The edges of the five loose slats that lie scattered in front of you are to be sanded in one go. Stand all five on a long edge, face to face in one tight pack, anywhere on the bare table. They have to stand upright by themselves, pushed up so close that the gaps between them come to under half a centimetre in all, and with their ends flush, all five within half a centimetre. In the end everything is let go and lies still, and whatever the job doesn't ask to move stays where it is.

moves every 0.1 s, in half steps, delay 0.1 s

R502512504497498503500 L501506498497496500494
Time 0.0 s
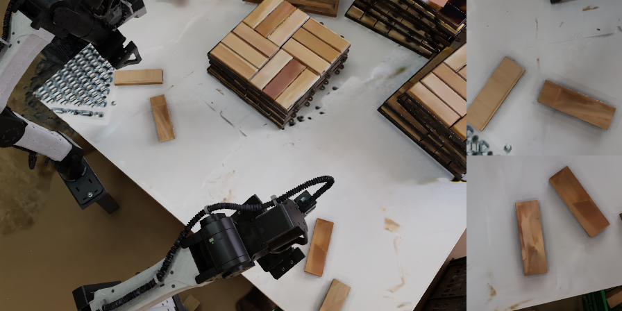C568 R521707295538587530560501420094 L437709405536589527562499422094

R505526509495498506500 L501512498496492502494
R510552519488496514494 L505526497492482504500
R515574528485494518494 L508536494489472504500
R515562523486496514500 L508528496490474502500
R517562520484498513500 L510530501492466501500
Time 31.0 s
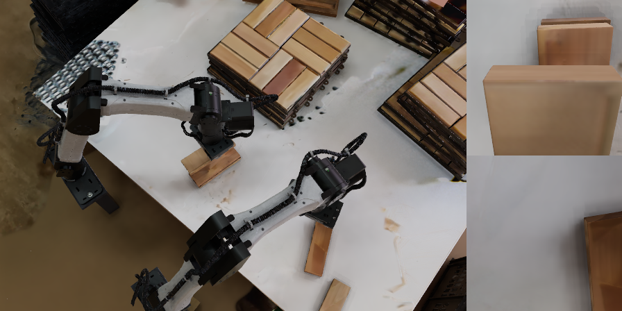C568 R548756315502600502590499456084 L485762360499600500559501419046

R519502461495480506500 L514526486500494500490
R520500464495482506500 L516528490500494497490
R516502469494484508500 L516528490500494497490
R510504469494488508500 L518528491500496494490
R502504476494490508500 L516526493500496494490
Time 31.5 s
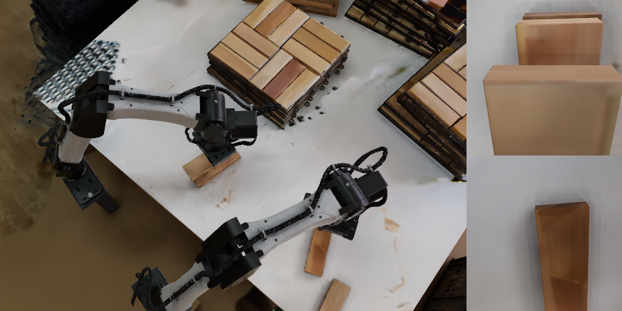C568 R555756310503600502593498463084 L486765358497600500560501420046

R497504479494490508500 L514528493
R497504482494492508500 L508532494
R498504480495492506500 L505534494
R500506479494494508500 L502536494
R500506479494494508500 L502536494
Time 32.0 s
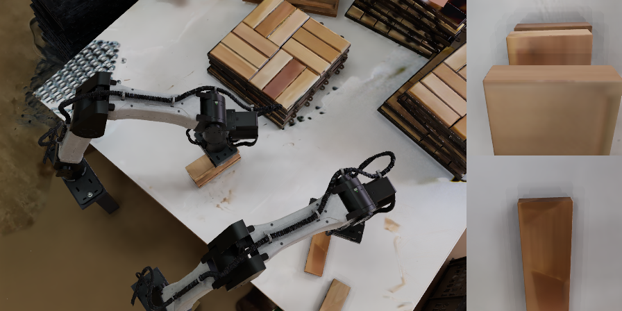C568 R558755307502600502595498468084 L487766358499600500560500420046

R494506485495496506500 L502534494
R487506487496496507500 L502530494
R485506490495498509500 L502528494
R484504491494498508500 L502526494
R484504491495500506500 L502522494
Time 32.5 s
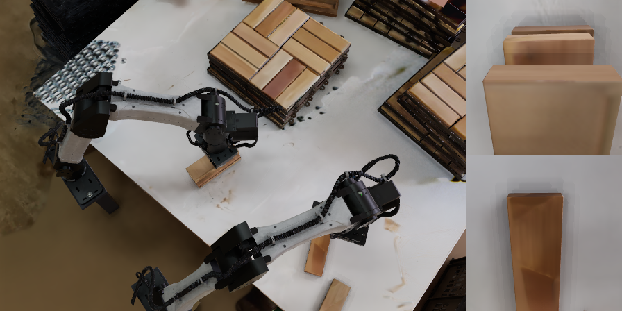C568 R559755306502600502595498469084 L487768358499600500560500420046

R485506493495500506500 L504514495
R487506494495500506500 L503504497
R487504494498500506500
R490504497
R494504498
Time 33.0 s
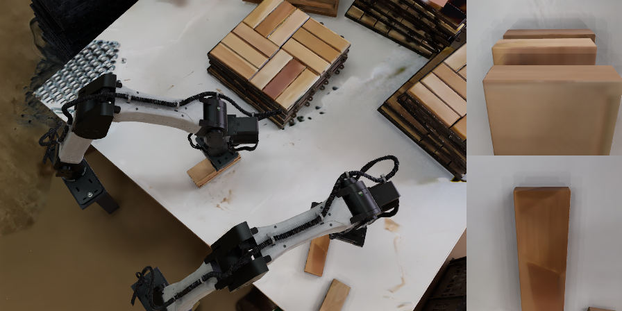C568 R558755305500600501595500469084 L488770357499600500561500421046

R496504499
R496504499
R497504500
hold
hold
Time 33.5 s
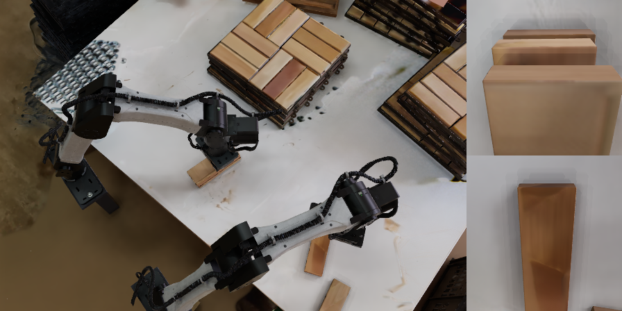C568 R557756305499600500595501469084 L488770357499600500561500421046

hold
R500510500 L502506504
R500522497 L505514509
R501548496 L506512508
R508560496502500491500 L506512508
R517568499505500488500 L503512505
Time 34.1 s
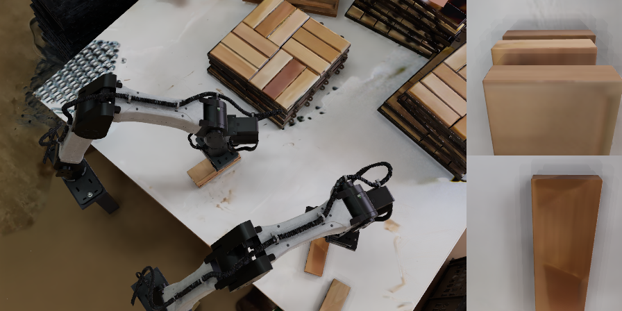C568 R554764303493600498595506469084 L488770357500600500561500421046

R528562500507502482500 L503512505
R539530507508502478500 L503510505
R539522509508502478500 L503510505
R538522511508500481500 L503508505
R530522507506500484500 L503506503
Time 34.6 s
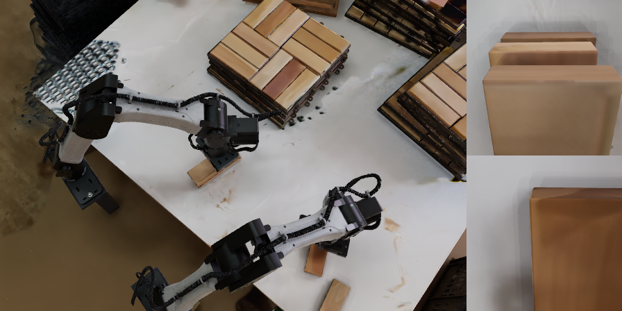C568 R553778302493600498595506469084 L488772357499600500561500421046

R527516505506500487500 L503502503
R526506506505500488500
R523500504505500488500
R520498504503500490500
R519498503502500491500
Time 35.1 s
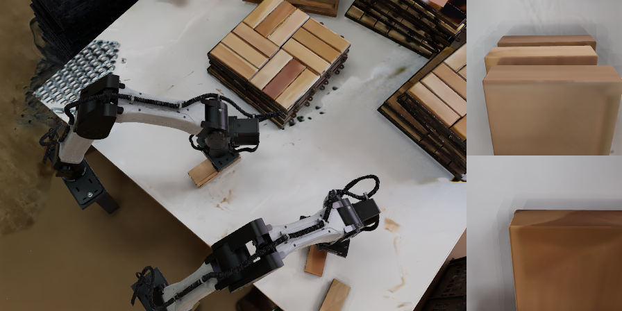C568 R554780303496600499595504469084 L488772357499600500561500421046

R517496501502502491500
R517496501504502493500
R517496501504500493500 L500498503500500500539
R517496501502500491500 L500498503500498500539
R517496501502500491500 L500498503500498500525
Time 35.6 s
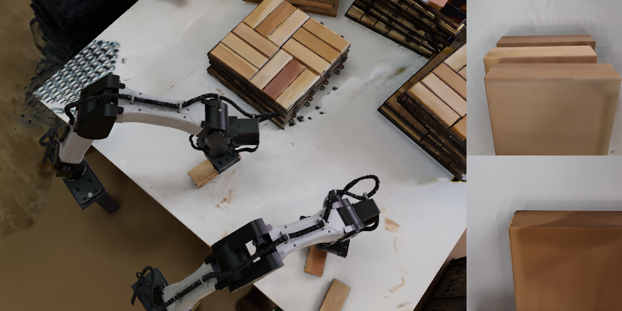C568 R554780303496600499595504469084 L488772357499600500561500420083

R517496501502502491500
R517496501504502493500
R517496501504500493500
R514496502502500494460 L500488500
R514496502502500494460 L500478500
R510496501501502496467 L500454500
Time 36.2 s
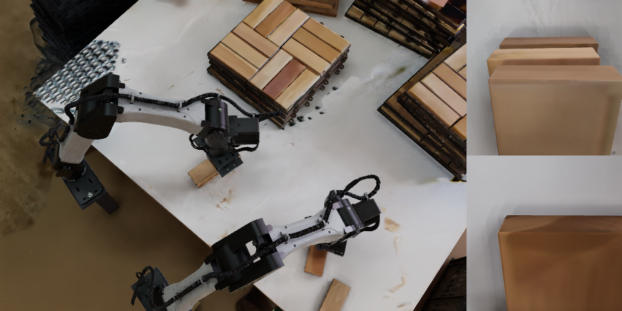C568 R555780303497600500595502469055 L488772358500600500561500421083

R506496502501500496486 L496432499
R506482502501500496487 L486420501499500502500
R504468501500500497487 L473416504497498500500
R495442509500504497488 L457428511492498494500
R485414518500506497490 L447428516487496484500
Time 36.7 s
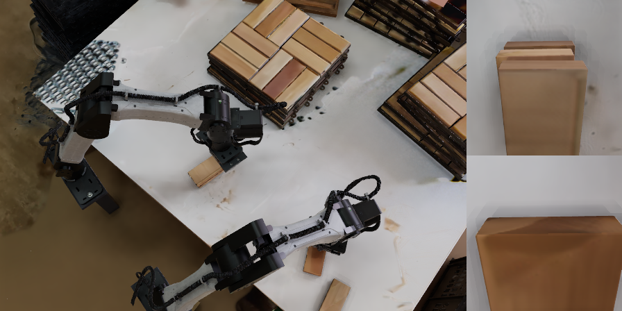C568 R555780303498600500595502469045 L490764358502600500561499421083

R486418517501506496490 L456436512489498483500
R466416531501510496490 L465450510488498477510
R446420546500514497490 L474468507486500473510
R434424554500516500490 L468480507485500472506
R421434557500520500490 L475474511486500467500
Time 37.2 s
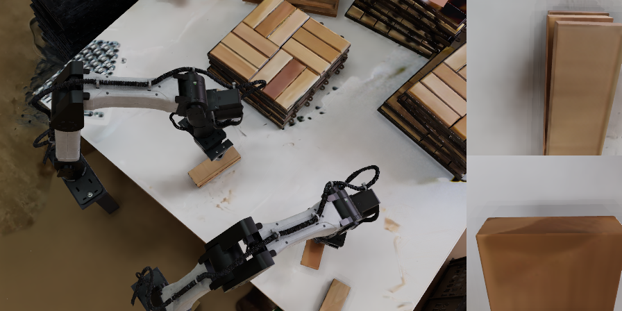C568 R552772307499600500594501465045 L480758363508599493565489424093

R418444551499524502490 L487466510485500462500
R412452549497528503490 L488468508487502460500
R428460539497524503490 L493472505490504465500
R428462539499524502490 L495472503489504467500
R425460539499526502490 L496474505490504465500
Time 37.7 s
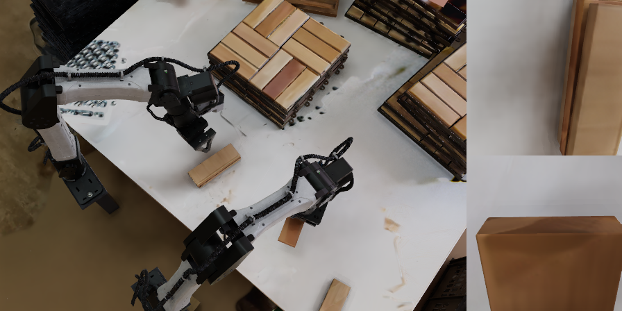C568 R540766319500600501590501457045 L474757366521597485565475428093

R420456545499528502490 L486474507488502464500
R430458540500522500490 L491474505490502468500
R429460537499524502490 L495470503491504467500
R427462538499526502490 L495472503490504465500
R419460544499528502490 L486474504490504465500
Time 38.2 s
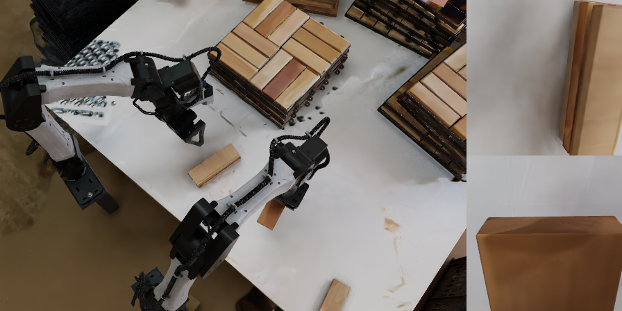C568 R529763329500600500585501447045 L470756369533592479563462433093

R429462537500524500490 L490472502493504468500
R429462537500524500490 L496470502494504466500
R431464539500526500490 L496472502493504465500
R423464545500528500490 L488476505490504465500
R433464540501524498490 L492474504493504468500
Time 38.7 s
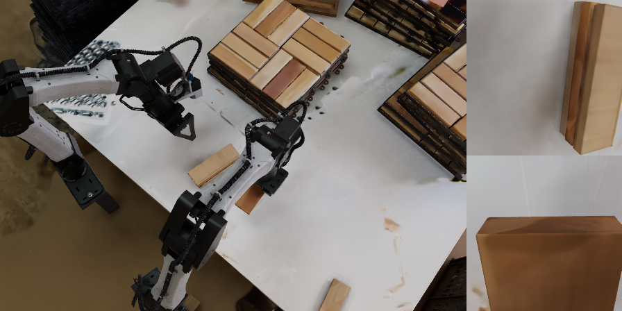C568 R516762338499600499579501438045 L465756372544586474561450438093

R434464544501524498490 L496472499494506469500
R437464547503528497490 L497472497496508468500
R431466554501528498490 L493472499496506468500
R439474545500524500490 L494474498498506472500
R440490541497524500490 L495474496498506472500
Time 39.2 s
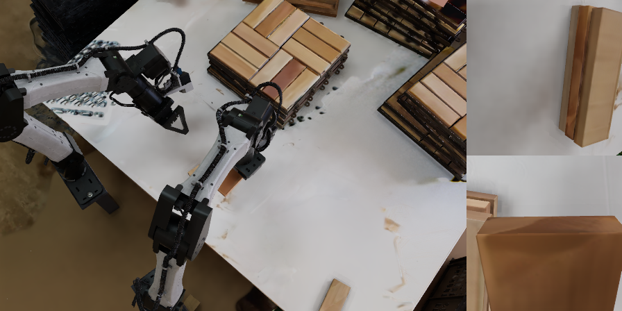C568 R502758350501600502571501430045 L461756375554579470556440443093

R445506535495524503490 L497474497498506472500
R446514533493524502490 L496476499496506473500
R456510528495518503490 L498476496499506476500
R466510521496516502490 L502476491501506477500
R479514516497514500490 L502478488502506478500
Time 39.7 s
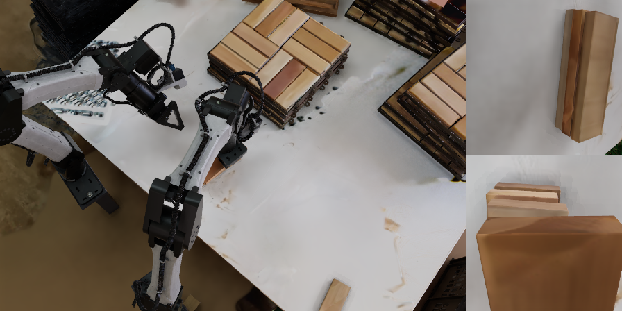C568 R494761355500600501565501424045 L459755376559574468553435446093

R482518516497510500490 L502478491501506480500
R482520516497508500490 L502478494503506481500
R482522516 L502480494504506483500
R485516511 L504480493503506484500
R488518508 L502482491503506484500
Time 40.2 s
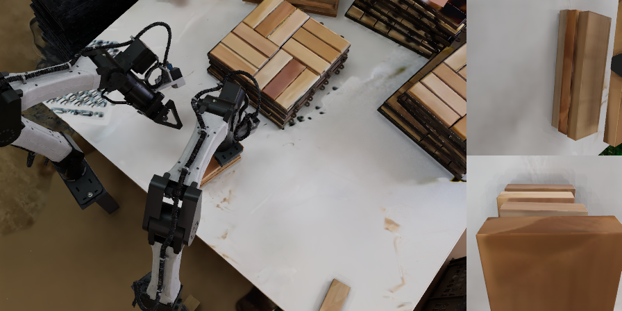C568 R492763357500600500561500421045 L459755377561572467551433446093

R491522505 L501482493503504484500
R489528504 L501482493503504484500
R489526501 L501482493503504484500
R489520501 L504480493504506483500
R489516501 L505480491503506484500
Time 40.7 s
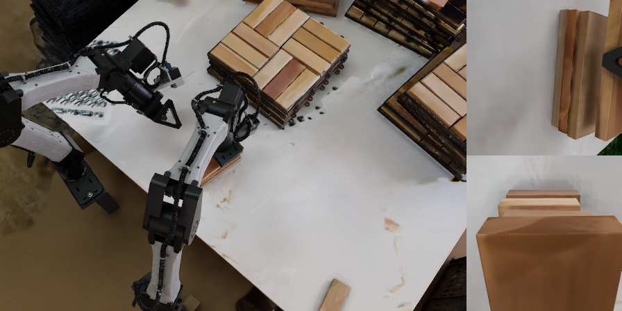C568 R492765357500600501560501420045 L458755377562571467550432447093

R489512501 L505480491504506485500
R490512499 L505480491504506485500
R494508498 L504484493505504488500
L504490495502502491500
L503496497
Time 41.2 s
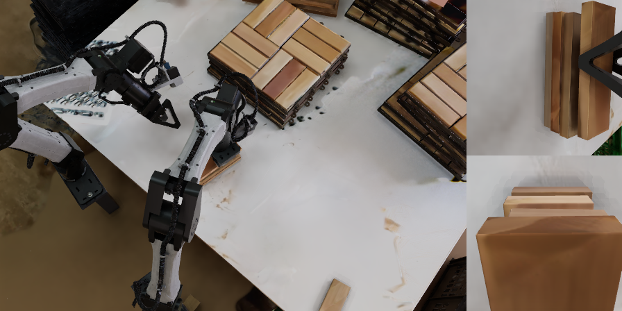C568 R490767358499600500560500420045 L459753376566568467545430445093

hold
hold
hold
hold
R498510496
R496520492
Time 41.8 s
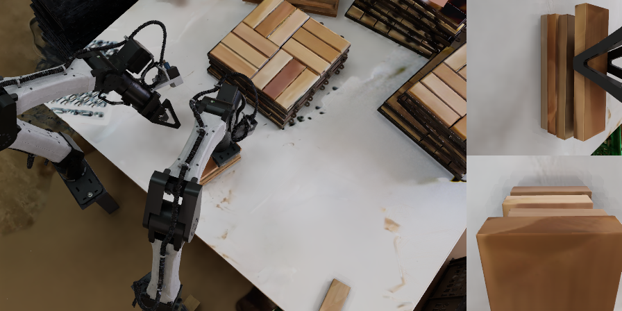C568 R490767357499600499560500420045 L459752376566567467544429445093

R498518496
R500506503
R502498507507500498490
R502498507507500498490
R502498507505500497490
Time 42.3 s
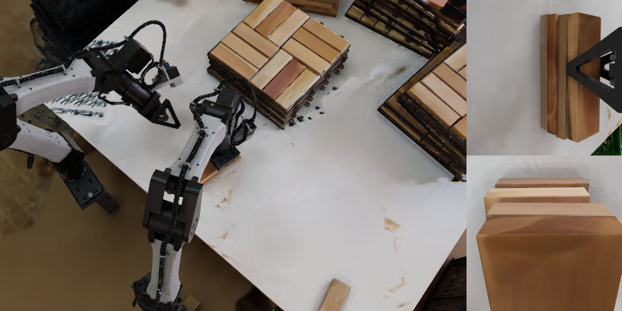C568 R490770356499600498560499420045 L459752376566567467544429445093

R502496507
R502496507
R502496507
R502496507
R502496504
R502496504
R502496504
R502496504
R502496504
R500496503503500500540
R500496503503500500540
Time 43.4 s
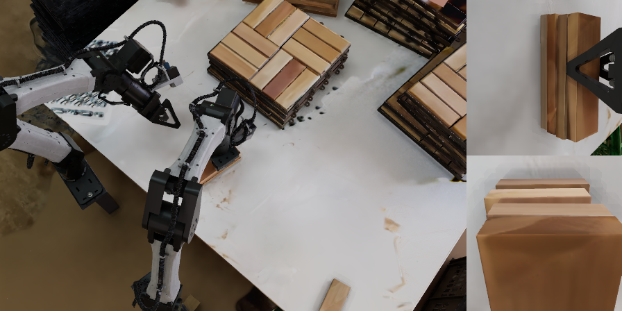C568 R490770356499600498560499420052 L459752376566567467544429445093

R500496503503500500525
R500492503
R499492502
R500492500
R500482500
R500472500
R500448500
R500422500
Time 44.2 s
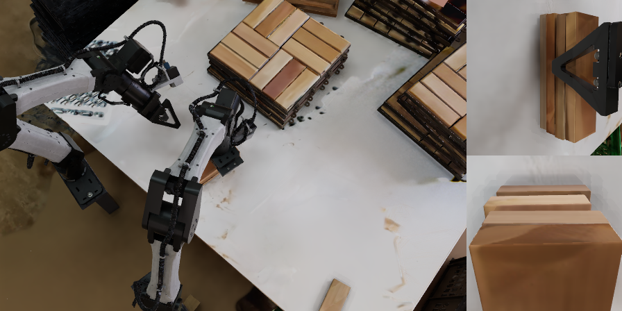C568 R490770357500600499560499420084 L459752376566567467544429445093

R504404493
R508400478499498502500
R522416448496494502500
R536434429495492503500
R538454430495492503500
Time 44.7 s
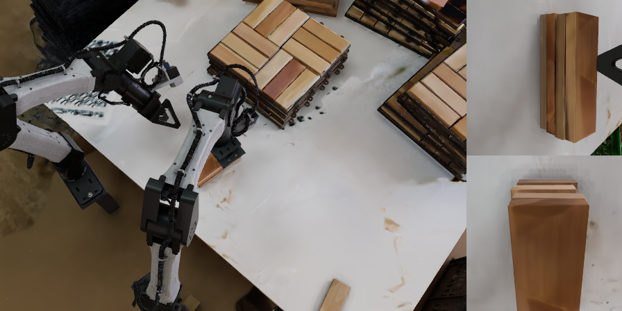C568 R493755356501600502561501420084 L459752376566567467544429445093

R542474425495490503500
R540492421492486504500
R545500415492484504500
R537496437495488503500
R540492440499486502500
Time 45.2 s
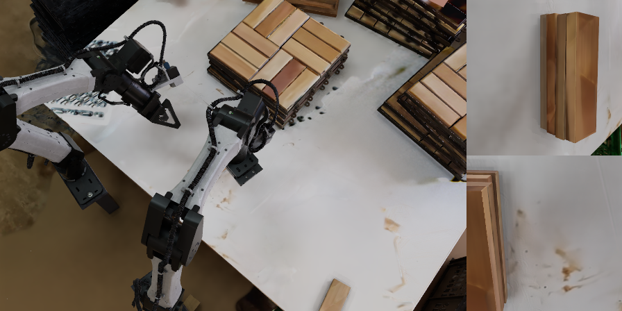C568 R502753343500600500562500422084 L459752376566567467544429445093

R541492438500484500500
R549494426500482500500
R543492445503486500500
R545492449503486500500
R545494446503482500500
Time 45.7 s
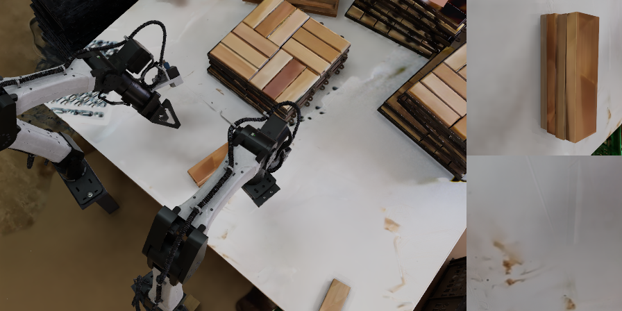C568 R510752331499600499565500424084 L459752376566567467544429445093

R551496433503482500500
R542496447503486500500
R542494447504484498500
R545494446504482498500
R550496435503482500500
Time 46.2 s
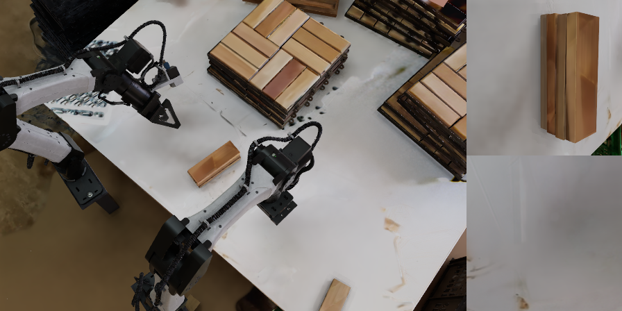C568 R519752320499600499570500428084 L459752376566567467544429445093

R542494447503486500500
R541496448503484500500
R541496445503482500500
R548496436503482500500
R541496448501486498500
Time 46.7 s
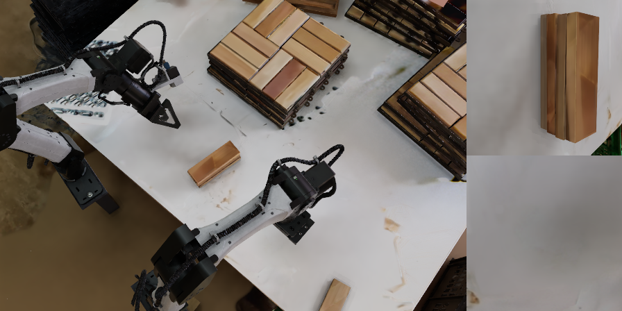C568 R528752308499600499573500432084 L459752376566567467544429445093

R542496449501484498500
R548496449501482498500
R557496438503482500500
R551496449503486500500
R550504450500484503500
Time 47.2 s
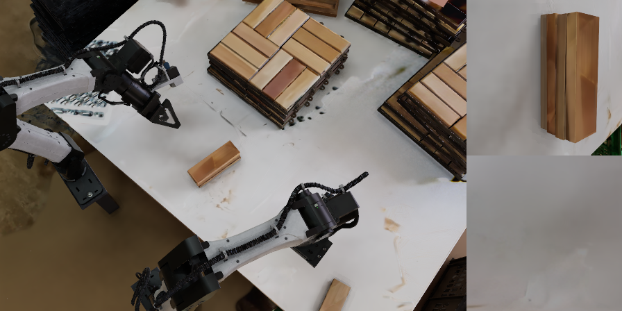C568 R539750294502600501576499435084 L459752376566567467544429445093

R548510449499482504500
R556512437498482506500
R541510445499486507500
R539510444499484507500
R540508443498482509500
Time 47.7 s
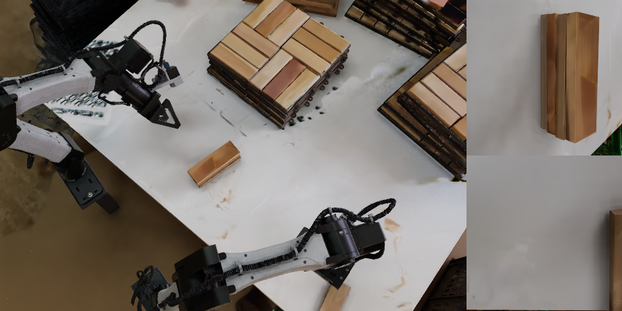C568 R548750284503600501580498439084 L459752376566567467544429445093

R546510436498482509500
R536512444499486510500
R527514449499486510500
R522512458499486510500
R522512461499488510500
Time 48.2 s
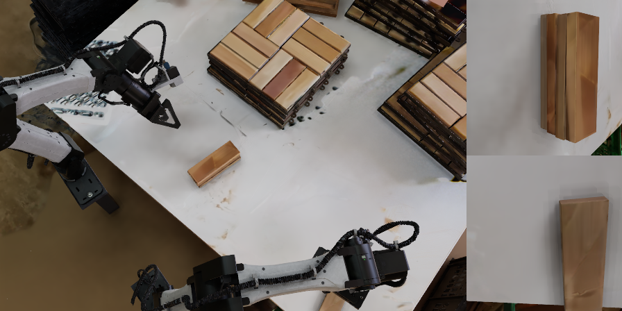C568 R556750275504600500583497444084 L459752376566567467544429445093

R518514463499490510500
R513516469501492511500
R508516475501492511500
R507514480501492511500
R504514480501494511500
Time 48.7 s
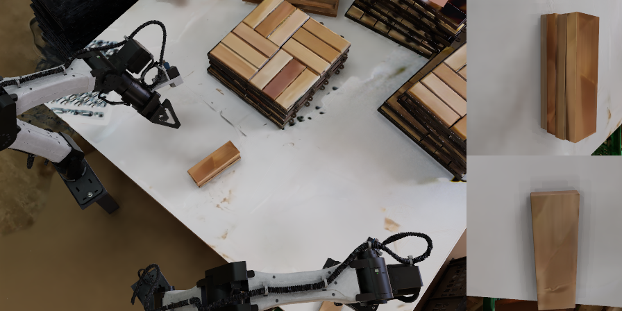C568 R561750270504600500585497447084 L459752376566567467544429445093

R504516480501494511500
R505516478501496511500
R504516480501496511500
R502516486499496510500
R496516489501496511500
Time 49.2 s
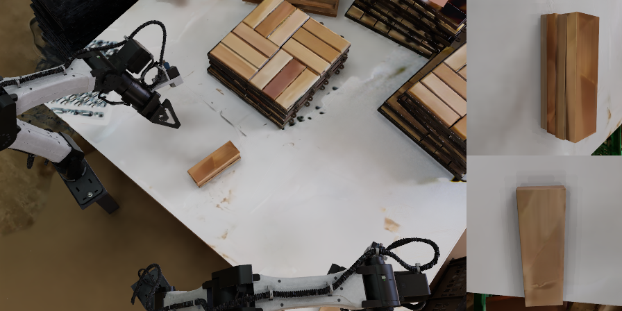C568 R563749267504600500586497448084 L459752376566567467544429445093

R495516493501496511500
R496518492501498508500
R495518493501498508500
R495518493501498508500
R495518493501498508500
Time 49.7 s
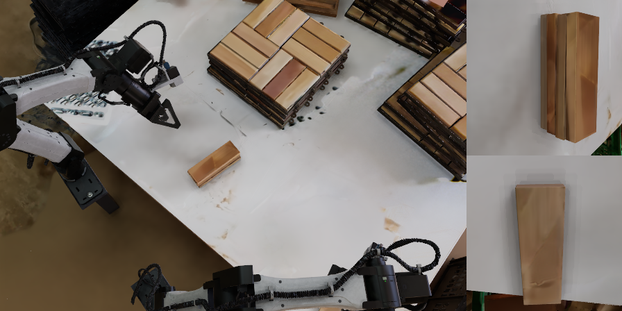C568 R563749267503600500586497449084 L459752376566567467544429445093

R497514495501498508500
R497504497
R499496502
R499494502
R500494503
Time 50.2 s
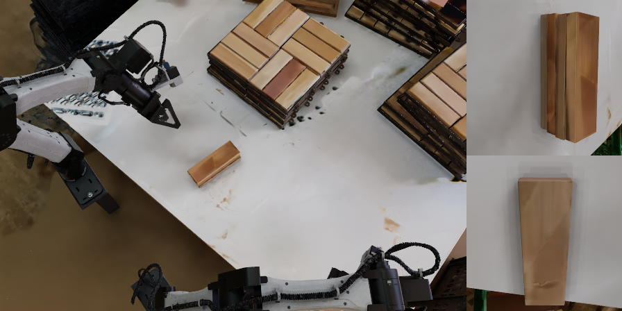C568 R562752266498600500587501450084 L459752376566567467544429445093

R502494501
R502496501
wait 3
R499512502
R497526500
R495556496
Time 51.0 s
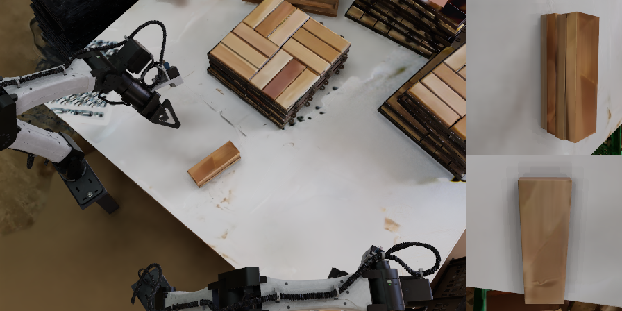C568 R562752266498600500587501450084 L459752376566567467544429445093

R498576496
R507562495501502490500
R517556496500502484500
R521558494501502483500
R521548494501502483500
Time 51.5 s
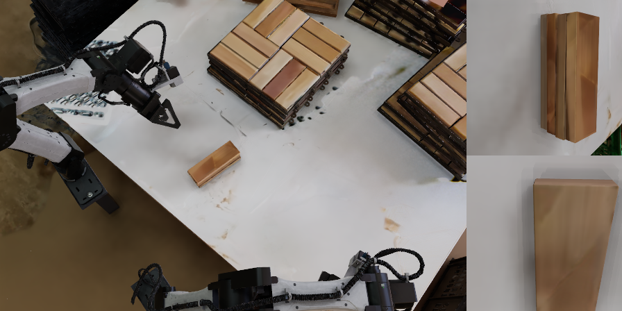C568 R558769265492600499586507450084 L459752376566567467544429445093

R521546494501502483500
R522548495501502483500
R518542497502500486500
R517534499500500487500
R517520499501500490500
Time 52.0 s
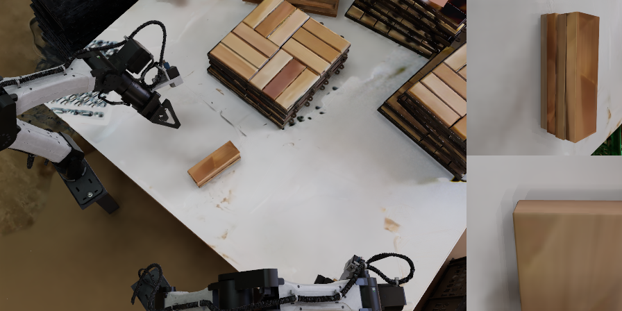C568 R559778265496600500586503450084 L459752376566567467544429445093

R511514499501500493500
R507510498
R504510498
R503510500
R503510500
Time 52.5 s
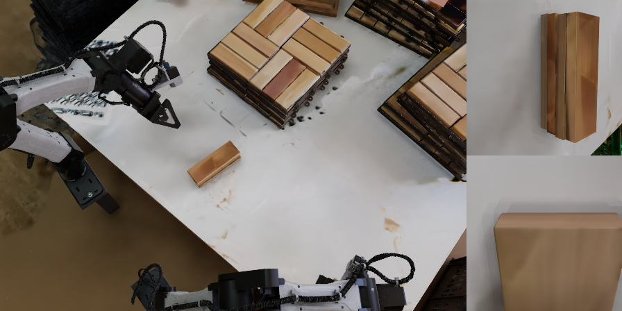C568 R560779265498600500586501450084 L459752376566567467544429445093

R501510498
R501506498
R501504498501500498460
R500500500501500498460
R499500502500500500468
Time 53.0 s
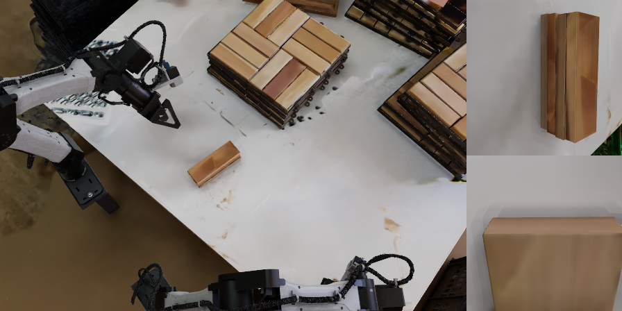C568 R561780264499600500586501450046 L459752376566567467544429445093

R499498502500500500486
R499498502500500500487
R499498502500500500488
R499498502500500500488
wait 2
R499486502
R499472502
R491448511
R485422521500502500490
R471410538500506500490
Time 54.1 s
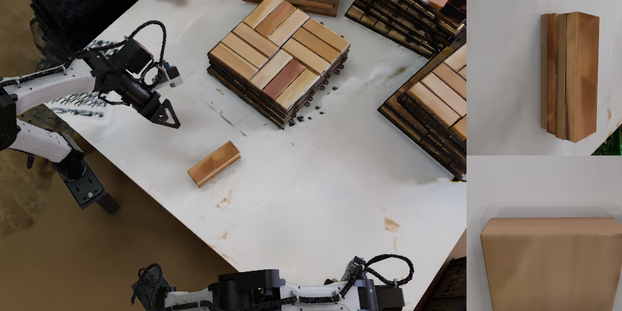C568 R560780264498600500586502450045 L459752376566567467544429445093

R467402558501508496490
R463414563500510494490
R452434567500512497490
R440456565500514503490
R433468567499516504490
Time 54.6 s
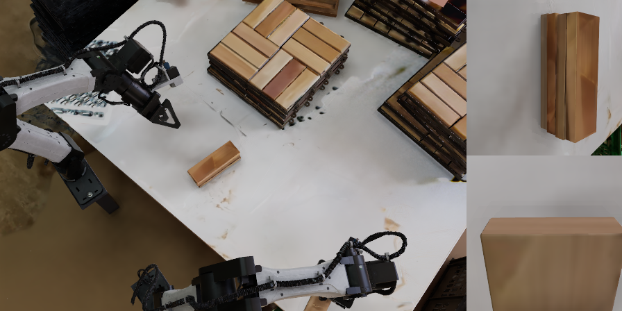C568 R554768275501600500585499448045 L459752376566567467544429445093

R449472551500514503490
R452466554500516500490
R451464555501516498490
R440462565501518498490
R451466555501514498490
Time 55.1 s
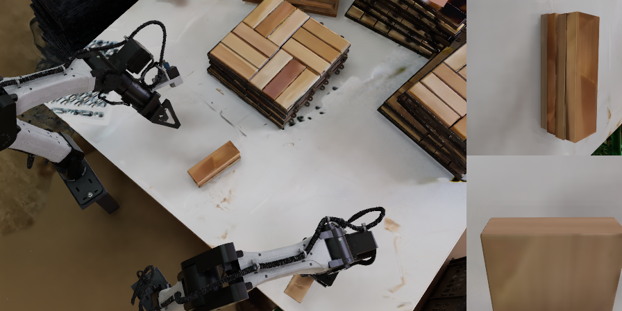C568 R543765288499600499583501444045 L459752376566567467544429445093

R452466554501516498490
R451468555500518500490
R442466563500518500490
R449468554500514500490
R448468550500514500490
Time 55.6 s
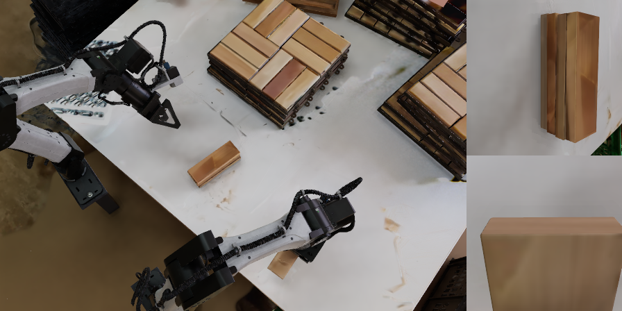C568 R535762301500600500580500440045 L459752376566567467544429445093

R448468550500518500490
R440466559500518500490
R449470548500514500490
R449468548500516500490
R450464550501518498490
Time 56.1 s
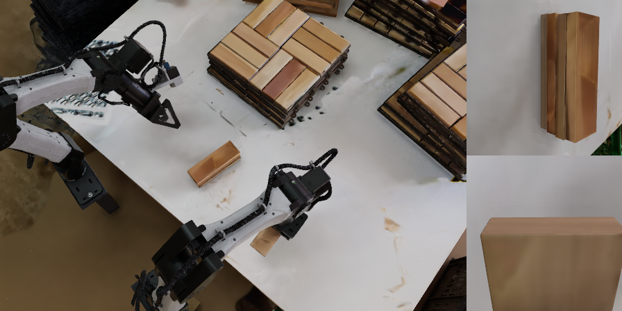C568 R526761312499600499577500437045 L459752376566567467544429445093

R446460562501520498490
R455460554503514497490
R461458556504516495490
R460460560503518497490
R452460569503518497490
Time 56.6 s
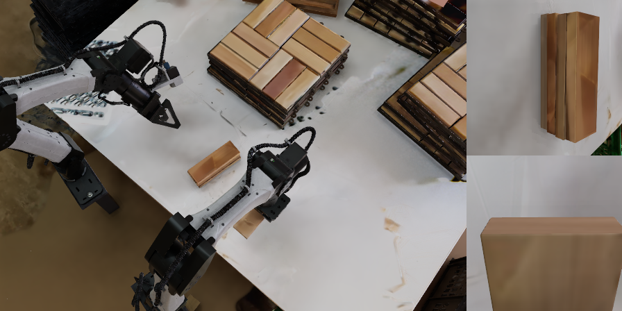C568 R517759321499600498574500433045 L459752376566567467544429445093

R460468557503514497490
R458482553500516500490
R457490555497518503490
R452490569497520503490
R460492560499514502490
